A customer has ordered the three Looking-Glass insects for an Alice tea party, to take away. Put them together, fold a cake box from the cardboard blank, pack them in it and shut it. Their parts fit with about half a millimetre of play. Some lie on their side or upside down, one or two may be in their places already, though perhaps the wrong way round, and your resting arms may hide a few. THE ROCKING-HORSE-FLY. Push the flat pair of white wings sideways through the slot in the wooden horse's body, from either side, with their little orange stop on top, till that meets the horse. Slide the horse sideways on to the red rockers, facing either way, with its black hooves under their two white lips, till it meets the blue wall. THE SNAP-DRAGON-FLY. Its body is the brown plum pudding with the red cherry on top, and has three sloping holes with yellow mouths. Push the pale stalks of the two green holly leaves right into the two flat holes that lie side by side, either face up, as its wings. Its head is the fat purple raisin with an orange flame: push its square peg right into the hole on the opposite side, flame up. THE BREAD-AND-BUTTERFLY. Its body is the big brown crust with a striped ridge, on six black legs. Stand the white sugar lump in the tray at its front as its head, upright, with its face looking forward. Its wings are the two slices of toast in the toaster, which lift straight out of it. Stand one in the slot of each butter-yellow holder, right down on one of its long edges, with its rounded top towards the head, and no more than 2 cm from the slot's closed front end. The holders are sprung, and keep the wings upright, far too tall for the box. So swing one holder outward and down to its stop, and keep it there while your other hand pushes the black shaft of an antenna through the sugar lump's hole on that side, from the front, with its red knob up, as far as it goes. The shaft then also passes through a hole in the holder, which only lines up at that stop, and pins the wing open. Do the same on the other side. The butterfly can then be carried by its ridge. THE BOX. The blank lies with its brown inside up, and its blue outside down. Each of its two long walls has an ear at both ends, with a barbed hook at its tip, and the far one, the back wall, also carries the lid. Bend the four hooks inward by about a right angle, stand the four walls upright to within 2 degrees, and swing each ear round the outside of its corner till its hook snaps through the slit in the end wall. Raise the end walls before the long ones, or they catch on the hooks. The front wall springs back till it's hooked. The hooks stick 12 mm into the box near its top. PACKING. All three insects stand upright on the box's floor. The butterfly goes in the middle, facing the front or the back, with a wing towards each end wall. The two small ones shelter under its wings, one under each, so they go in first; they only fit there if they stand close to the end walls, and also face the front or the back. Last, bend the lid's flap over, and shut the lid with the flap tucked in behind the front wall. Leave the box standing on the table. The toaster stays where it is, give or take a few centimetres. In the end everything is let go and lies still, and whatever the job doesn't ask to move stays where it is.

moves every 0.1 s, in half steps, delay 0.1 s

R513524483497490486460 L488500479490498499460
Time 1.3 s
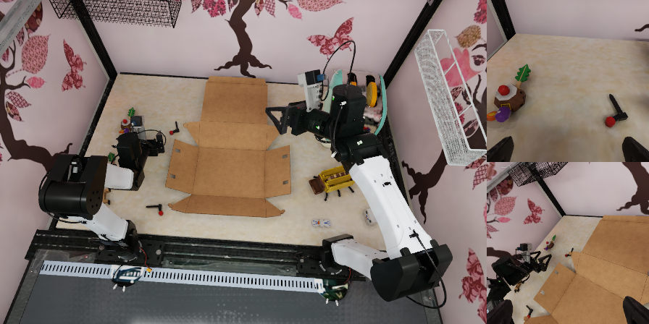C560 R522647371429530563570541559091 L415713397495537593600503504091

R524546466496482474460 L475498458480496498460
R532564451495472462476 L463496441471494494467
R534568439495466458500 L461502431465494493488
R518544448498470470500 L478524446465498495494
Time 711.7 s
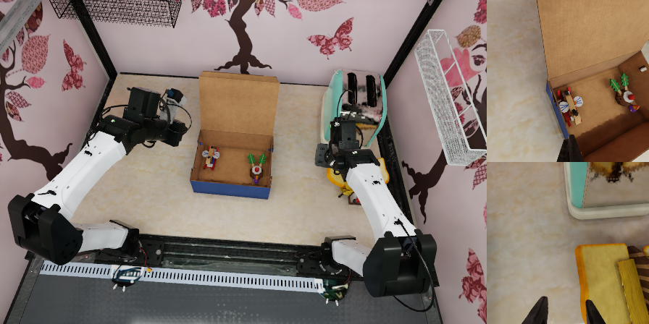C560 R568698366508581558599499487032 L457681375546573551585481450000

R566502449492490503500 L504490446489536487500
R547500458494490502500 L507486455493532488500
R539500457494486502500 L509478455495534486500
R543502455492484503500 L510476451495536486500
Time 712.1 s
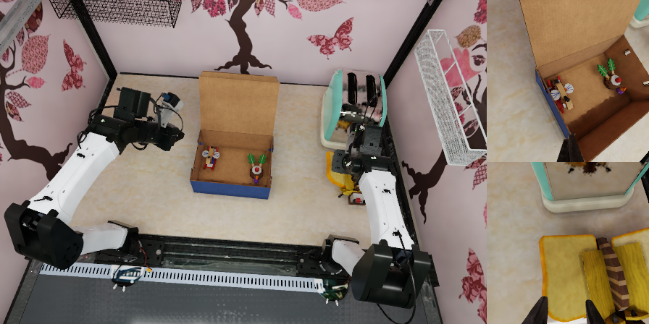C560 R579698360509583555599499486032 L456679370554573542577476441000

R560502449492486503500 L506472447493538484500
R541500459494486502500 L508478453495532486500
R533502465496484502500 L513486465495524488500
R530504474498482502500 L516496473495518490500
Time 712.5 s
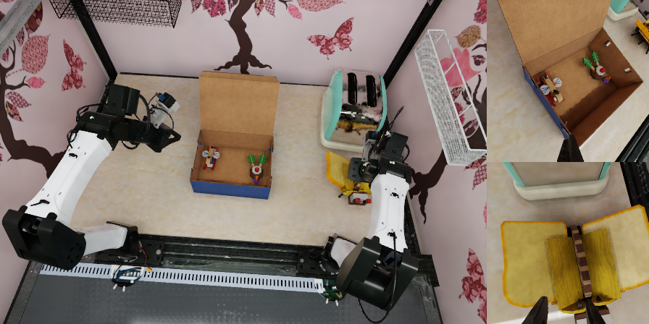C560 R590699354509586551599499486032 L455675365562571534569472433000

R540506475498486502500 L515498483495512492500
R525506484498486504500 L511498489497508492500
R506512500502486504500 L510498493498506494500
R495514508504488504500 L510498493498506494500
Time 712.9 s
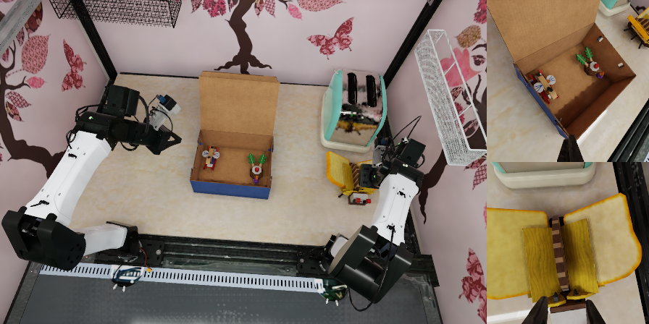C560 R597702350507587548599498488032 L455675363564570531566471430000

R493516513506492504500 L510498493498506494500
R493512513504494504500 L510498493498506494500
R495510512506494504500 L510498495498506494500
R497508514506496502500 L510498495498506494500
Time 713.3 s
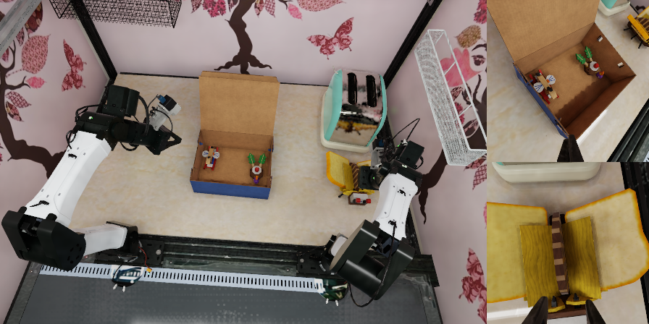C560 R598705350506588548600499490032 L455675363564570531565471430000

R495510514506496504500 L510498495498504494500
R493512515506496504500 L508498497498504494500
R493512515506496504500 L508498497498504494500
R491508515506496504500 L506500498498504496500
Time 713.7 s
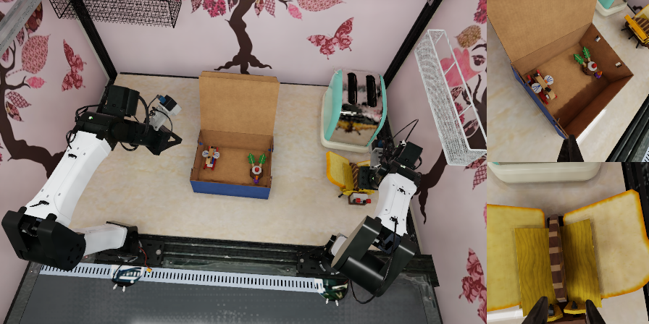C560 R598708351506587548600499491032 L456675362565570530564470430000

R491502513506496504500 L506500498
R493498511506496504500 L506500498
R492496507504496504500 L506500500
R490498505504496504500 L506500500
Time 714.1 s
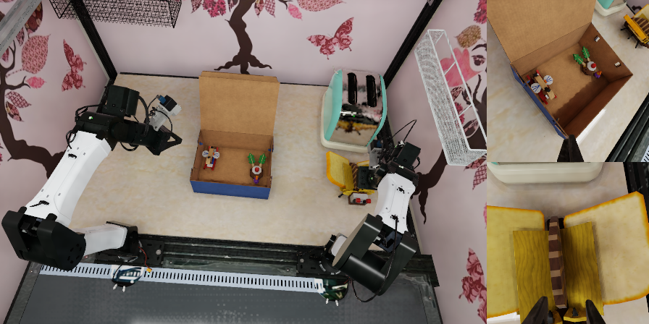C560 R598709352506587549600498491032 L456675362565570530564470429000

R490496505504498504500 L506500500
R490496505504498504500 L506500500
R490496505504498504500 L506500500
R490496503504498504500 L506500500
R490496503504498504500 L504502500
R490496503502498504500
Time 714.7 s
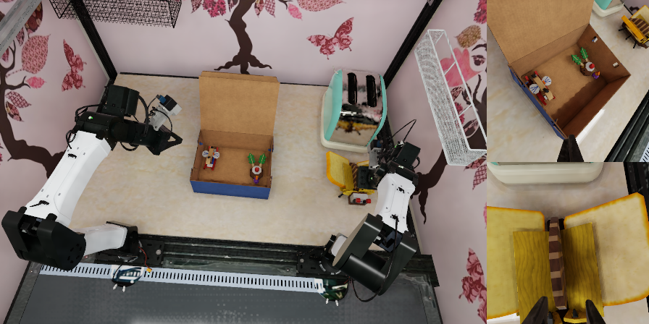C560 R598709352506587549600498491032 L456675362566569529563470429000

R490496505504498504500
R490496505504498504500
R492496503
R492496503
R492496503
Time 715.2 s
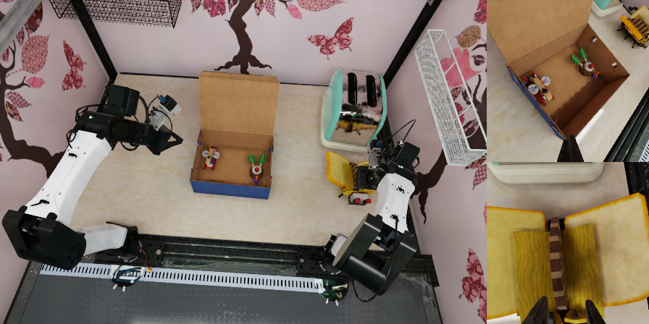C560 R598709353506587549600498492032 L456675362566569529563469429000

R492496503
R492496503
R492496503
R490500507
R493504509
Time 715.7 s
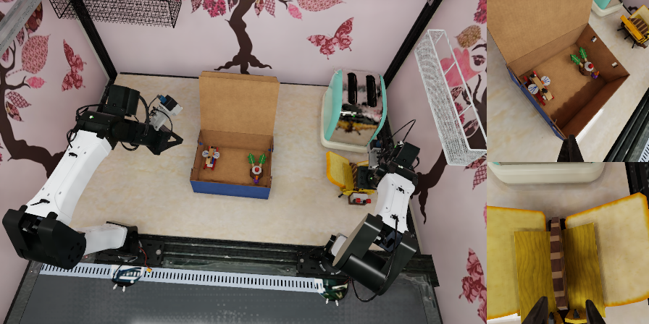C560 R598709353505587549600499492032 L456675362567569528563469429000

R495506512502498502500
R495508514
R497508510
R496506506
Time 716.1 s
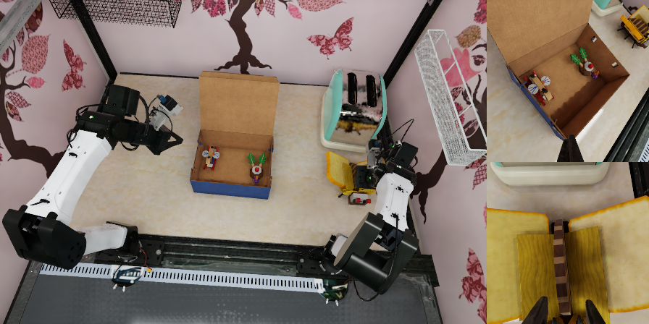C560 R597710354504586550600499493032 L456675362567569528563469429000

R498502504
R498502504
hold
hold
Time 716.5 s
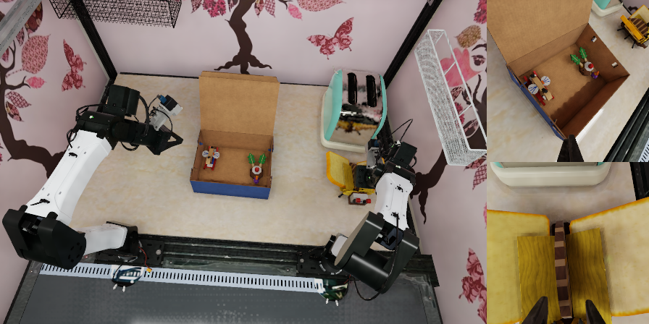C560 R597710354505586550600499493032 L456675362567569528563469429000

hold
hold
hold
R500510506
R501518510
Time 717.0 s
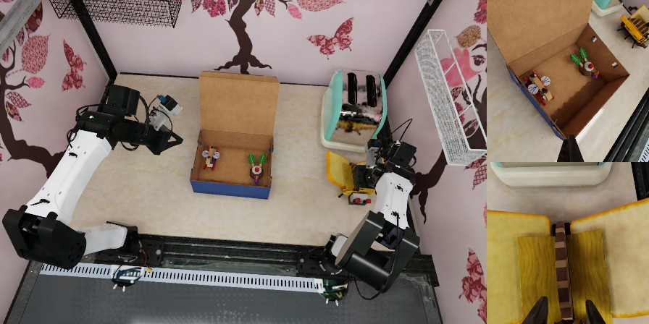C560 R597710355504586550600499493032 L456675362567569528563469429000

R501522514
R503514512
R505508512
R505506512
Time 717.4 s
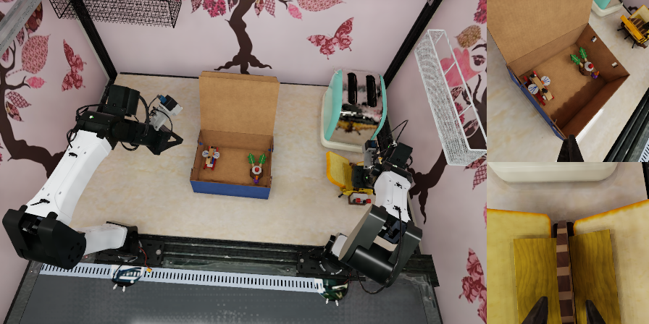C560 R596714356503587549600501493032 L456675362567569528563469429000

R505512512
R505514512
R507514510
R507508508
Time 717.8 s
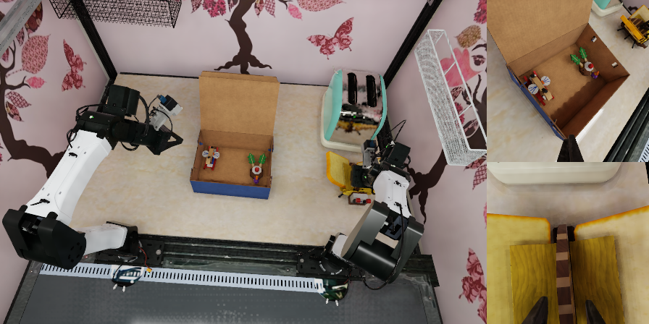C560 R596716357503587550600501493032 L456675362567569528563469429000

R506502506
R506498504
R504498502
R504498500
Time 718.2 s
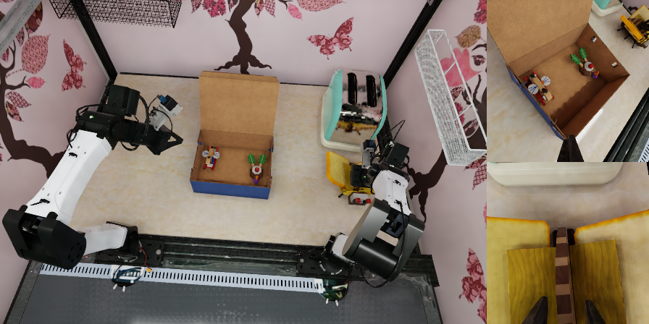C560 R597717358503586550600501493032 L456675362567569528563469429000

R504500500
R506500498
R506500498
R506500498
R506500498
R506500498
R506500498
R504500498
R504500500498500498492
R502498500498500498492
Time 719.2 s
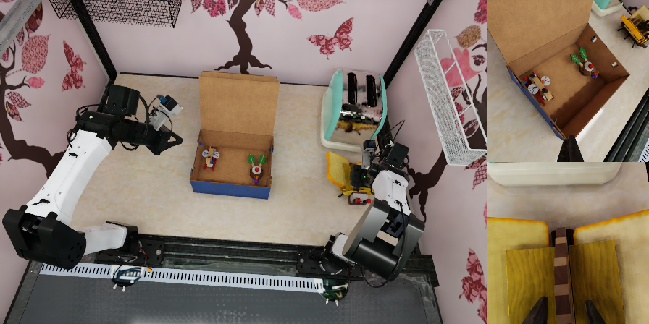C560 R597717358503586550600500493031 L456675362567569528563469429000

R502498500500500498484
R502498500500500500485
R500498500500500500487
R500498500500500500491
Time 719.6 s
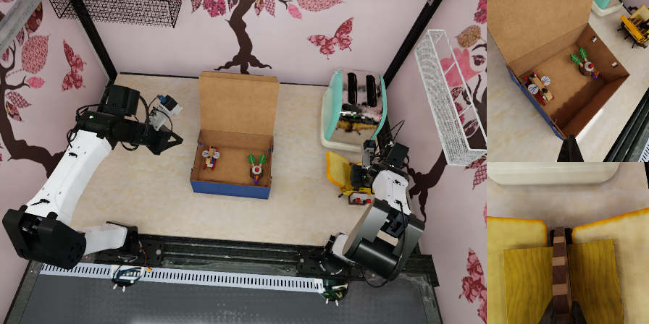C560 R597717358504587550600500493011 L456675362567569528563469429000

R500498500500500500493
R500498500500500500495
R500498500500500500495
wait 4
R500466500
R500434500
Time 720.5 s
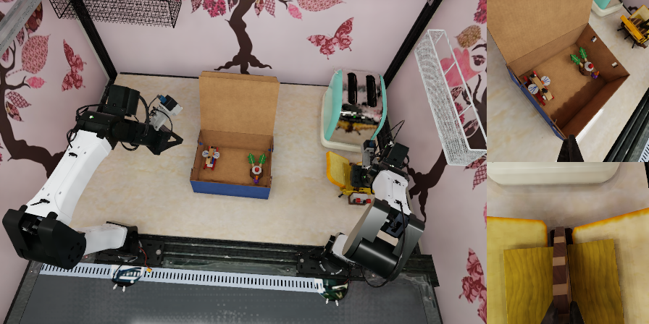C560 R597717358504587550600500493009 L456675362567569528563469429000

R500402500
R502378506506500498492
R503400510510500495492
R500436506508500497492
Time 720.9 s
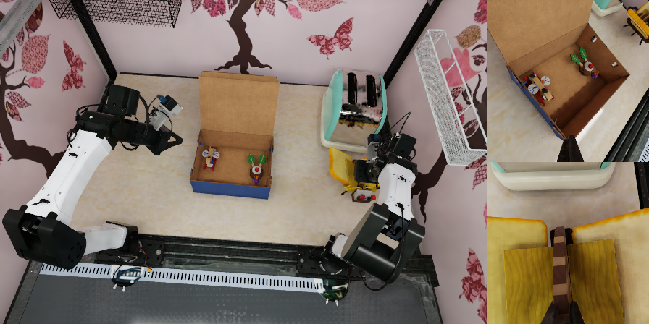C560 R597707357503588547600501492009 L456675362567569528563469429000

R498470500
R498478504
R503472512510500497492
R505470516512500495492
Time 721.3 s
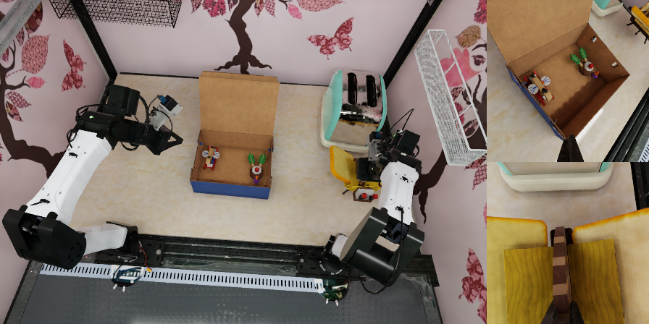C560 R596705356502589545600502492009 L456675362567569528563469429000

R507470517512500495492
R507470517512500495492
R507470517512500495492
R507470517512500495492
R507470517512500495492
R507470517512500495492
R505472516512498495492
R503478512510498497492
R503488510506498498492
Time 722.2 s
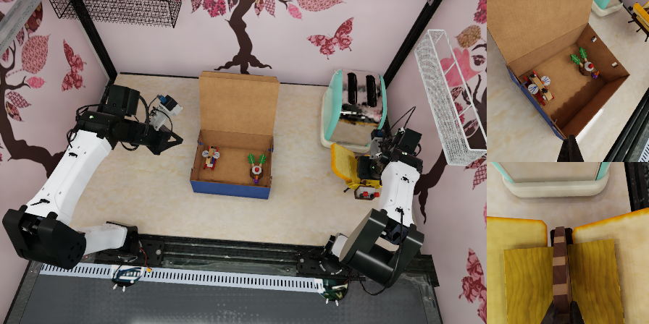C560 R597702357503588548600500492009 L456675362567569528563469429000

R501494508
R501494508
R501494508
R501494508
R501496508
R500496506
R500496506
R500498506
R500498506
R500498506
R500498506
R500498506
R500498506
R500498504
R498498504
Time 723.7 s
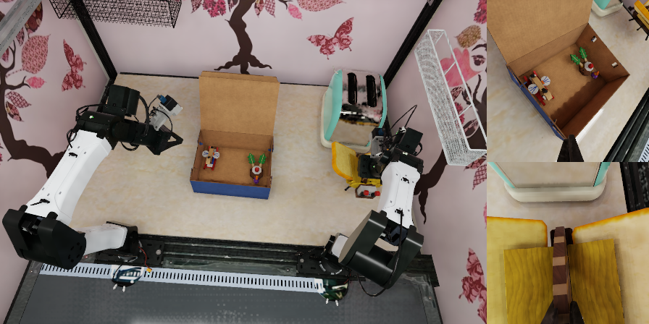C560 R597701357504587549600500492009 L456675362567569528563469429000

hold
hold
R470490506
R443478510
R423468510502502502492
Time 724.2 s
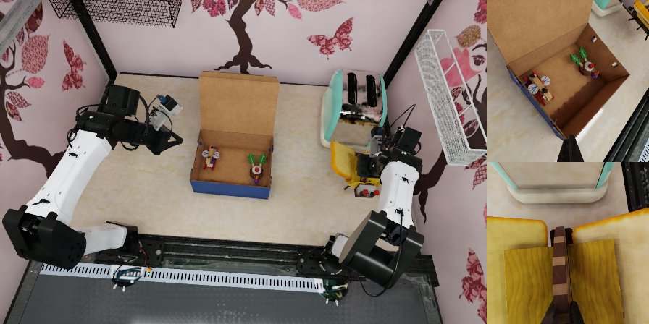C560 R595700359503587549600500494009 L456675362567569528563469429000

R448474500500508502492
R453480494496514502492
R449488494494514500492
R431488495492512499492
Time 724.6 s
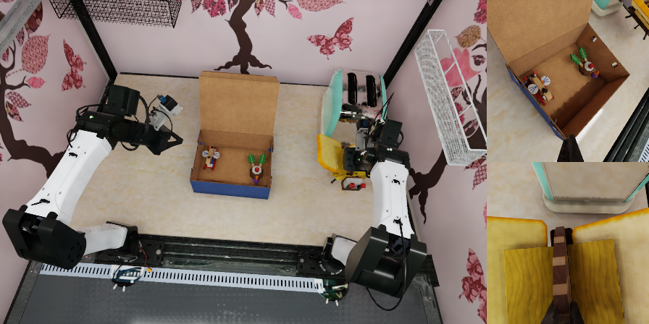C560 R583695362501585552600501497009 L456675362567569528563469429000

R453490494494512500492
R459488493496516498492
R458488495496518498492
R440486499496516496492
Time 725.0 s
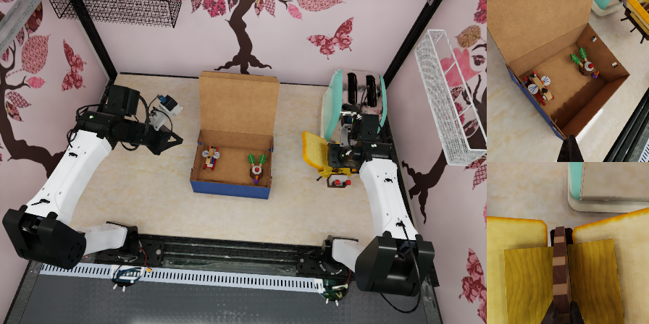C560 R571693363499586551600502498009 L456675362567569528563469429000

R458488499498514498492
R466492501496518496492
R462500503494520494492
R444498504493518492492
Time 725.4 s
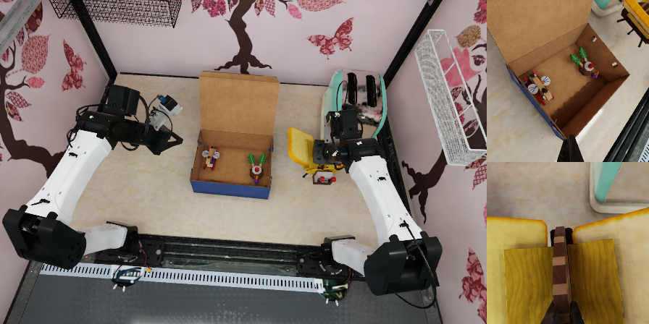C560 R560690364498585552600503499009 L456675362567569528563469429000

R462498503496516494492
R468498504498518494492
R466496505497518492492
R448496508497516490492
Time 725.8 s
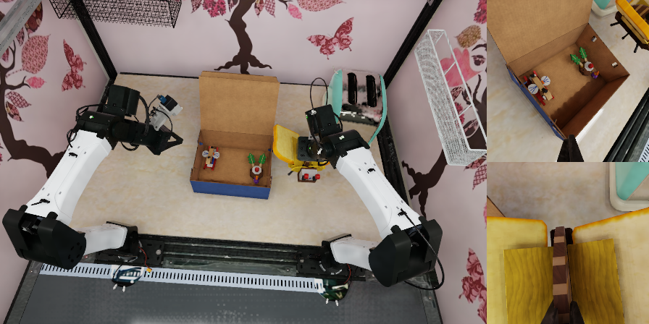C560 R548688365497586551600505498009 L456675362567569528563469429000

R464498507497514492492
R471498508497516490492
R469498508499518488492
R449496510499516488492
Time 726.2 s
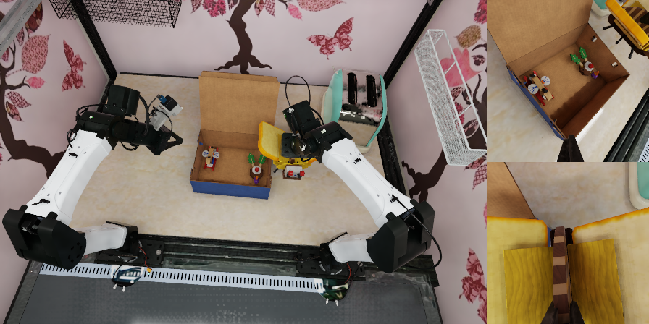C560 R537687366497587550600505498009 L456675362567569528563469429000

R466502507499514490492
R471502508499516488492
R471502508499516486492
R453498514501514486492
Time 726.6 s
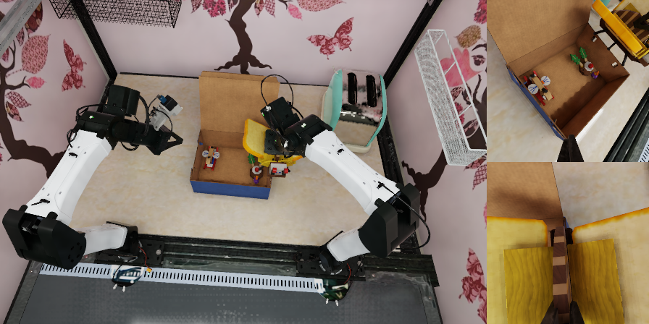C560 R525685368496587549600506497009 L456675362567569528563469429000

R469502508501512488492
R473504508501514486492
R473502510501516484492
R451500514503514484492
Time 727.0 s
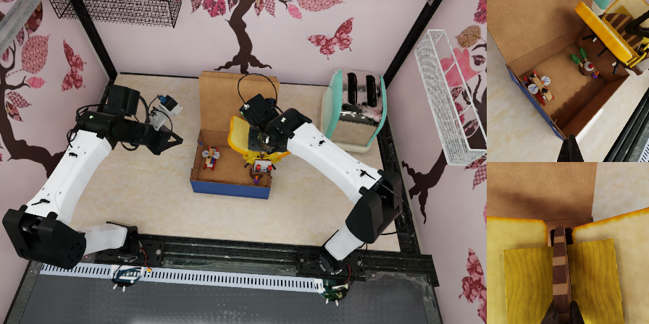C560 R514684369496587549600507496009 L456675362567569528563469429000

R471506510503512486492
R475510508501512484492
R479510510501514482492
R465508515503512484492
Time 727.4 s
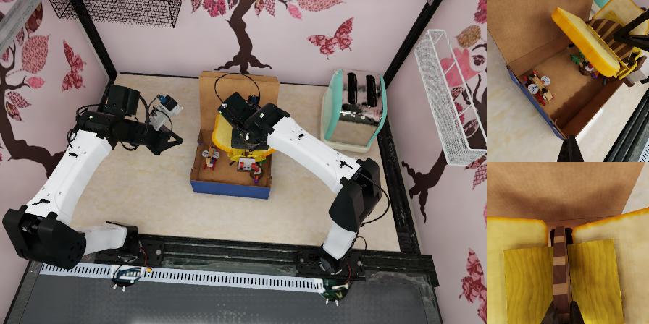C560 R503683370496587548600507495009 L456675362567569528563469429000

R471512510503510484492
R486518507503512482492
R501520508503512482492
R505520510505512482492
